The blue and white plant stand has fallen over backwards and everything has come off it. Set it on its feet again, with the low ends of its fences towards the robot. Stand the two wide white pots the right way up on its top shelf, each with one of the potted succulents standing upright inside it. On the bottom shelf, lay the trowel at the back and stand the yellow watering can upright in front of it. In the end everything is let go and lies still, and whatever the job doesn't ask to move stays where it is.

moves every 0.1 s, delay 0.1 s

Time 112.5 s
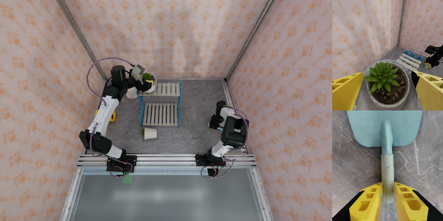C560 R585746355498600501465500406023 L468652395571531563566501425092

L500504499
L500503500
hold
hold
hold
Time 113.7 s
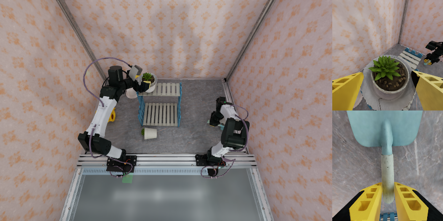C560 R583736358498600503470502405023 L464651393569534564568499427092

R469456489498491501490 L487483482
R478467489499495501490 L491488486
R478467488500495501490 L490491487
R475467488501494501490 L487491488500502500500
R467461490502492501490 L483490488499501500500
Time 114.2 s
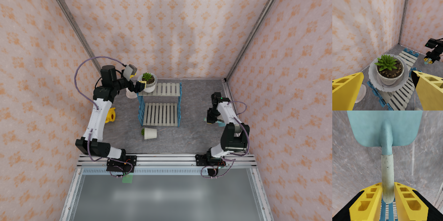C560 R573725357498600502483502401023 L459646389568534564569499427092

R476467492502495501490 L488490489
R477467490503496500490 L487493492499500500500
R475468488503496500490 L483498496497499501500
R467463488505493500490 L477501500496497501500
R477468491505496501490 L483502501497498501500
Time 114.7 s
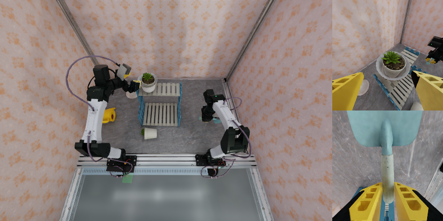C560 R561715357497600505498505400023 L451643387565536567572499430093

R479469490506497501490 L484509505495498501500
R477469489506496500490 L482514509493497502500
R468465489508493500490 L476515514492495502500
R477470492507496501490 L482516513493497501500
R479471493508498502490 L482522515491496501500
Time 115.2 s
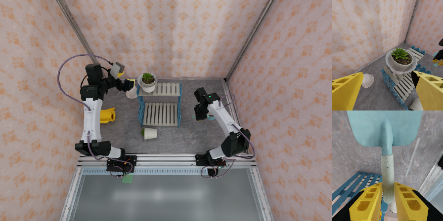C560 R548706355496599512512512402023 L442642388559539570577499436093

R477472493509497501490 L481524517491495502500
R467468493512495502490 L476525521490493503500
R476472494510497503490 L480522518492494503500
R477474497511499503490 L480525519491494503500
R474475500512498503490 L480528519491493503500
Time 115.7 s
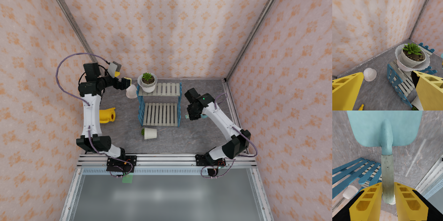C560 R536700354494598519523520405023 L436647392554546571581495441093

R463472500515496504490 L477530524490492504500
R472476503512498505490 L481527520491493503500
R471481507512499505490 L482529521491493504500
R466483510513499505490 L483531520491493504500
R455483510515496505490 L481534524490492504500
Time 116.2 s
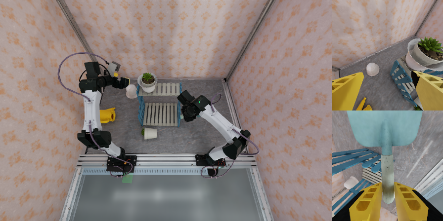C560 R526695351491596528532529410023 L430654397547553570585493448093

R463486511512498506490 L484529521491494503500
R463487512512499506490 L485532521491493503500
R461488512512498507490 L485533521491493503500
R450488509513496507490 L485536523490492504500
R461488509511498507490 L488532521491494503500
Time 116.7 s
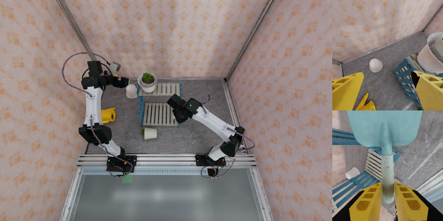C560 R512694351488592536541538417023 L426661403540560569589493454093

R460490510510499508490 L490533521491493502500
R459491510510498509490 L492534520491493502500
R450493509511497509490 L492537523490492503500
R459493509509498509490 L492532520492493502500
R459495512509499510490 L494534521492493502500
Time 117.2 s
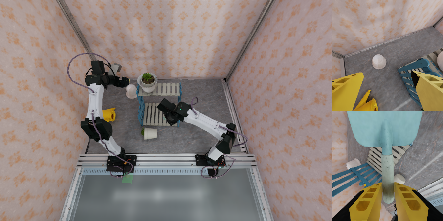C560 R498696350483590541548544424023 L422671409533568566592493461093

R458497516509500510490 L495534521492493502500
R451501516509499511490 L496538524491492503500
R459499514507499510490 L497533522493494502500
R462501519507501510490 L497534521493493502500
R463502525508502511490 L496533522494493502500
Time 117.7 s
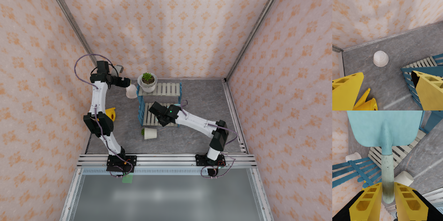C560 R486702353478587544550548428023 L421680414527574561594493467093

R458508529508502511490 L496537525494492503500
R466504524507502510490 L497533522495493502500
R471505529507503510490 L497534523495493503500
R475504535508504510490 L497533524496492503500
R474511541508505510490 L497537527496492503500
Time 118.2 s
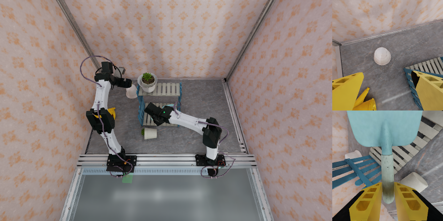C560 R477709358475585546548552429023 L420689418521580557596494474093

R480508535507505508490 L498533523497493502500
R484509536507505508490 L497534523497493503500
R486509538507506509490 L497533523497492503500
R487515543507507509490 L498539525496491504500
R490513536506506507490 L499534522497493503500
